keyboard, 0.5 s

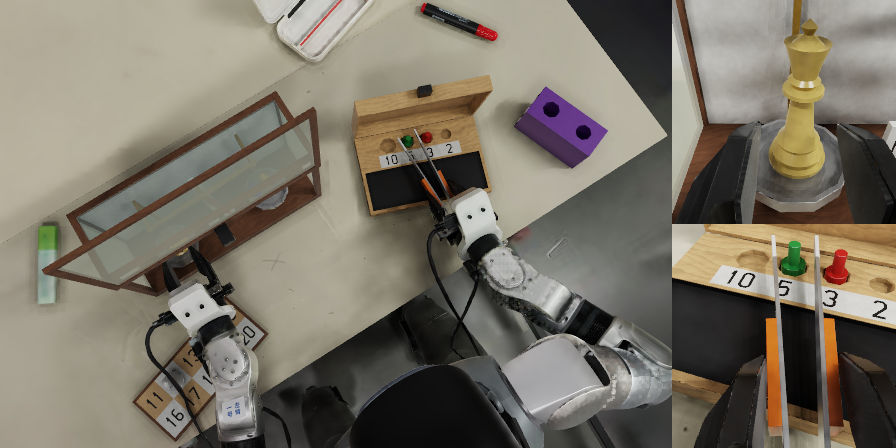R 154 919 213, -43 41 81, 88 -2 48, 29. L -215 877 114, -49 14 86, 86 -2 50, 32. Camera 952, 0 98 18, 100 0 0

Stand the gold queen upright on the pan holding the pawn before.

R> d1 f1 x2 L> d14 r16 s53
